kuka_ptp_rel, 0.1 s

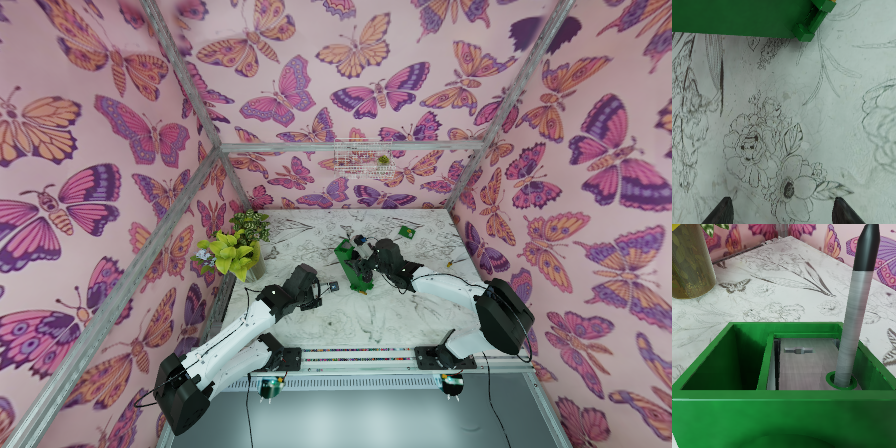R joints 41 87 49 10 -10 -4, 322 13 177, 54 70 -46, 78 -62 -2, 72. L joints -39 53 39 -41 -1 42, 198 146 141, 45 -35 -82, -89 -24 -39, 56. Camera -114 77 889, 65 0 -76, -1 -100 0

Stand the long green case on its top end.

R: PTP_REL {A1 -1.97, A2 0.37, A3 -0.96, A4 1.99, A5 -5.67, A6 -1.27}
R: GRIP(31.6)
L: GRIP(56.1)
